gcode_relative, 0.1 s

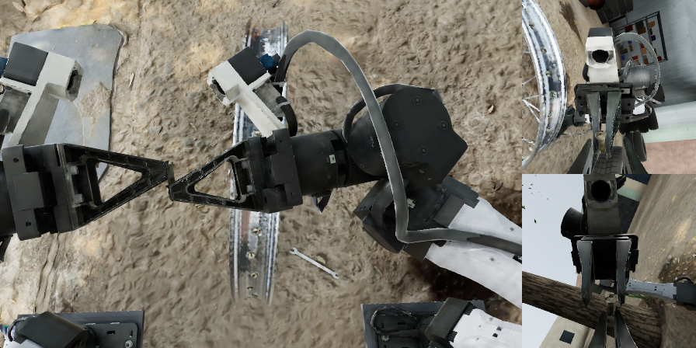R 156 60 560, -23 97 13, 28 20 -94, 6. L 167 86 575, 22 -97 -14, -30 -21 93, 26. Camera 60 -1 870, 33 -2 -94, -3 -100 1

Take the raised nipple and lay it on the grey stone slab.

T1 G91 G1 X0.0 Y0.0 Z0.0 A0.0 B0.0 C0.0 S0.0
T2 G91 G1 X-0.6 Y-0.2 Z0.4 A0.0 B-0.3 C-0.1 S25.9
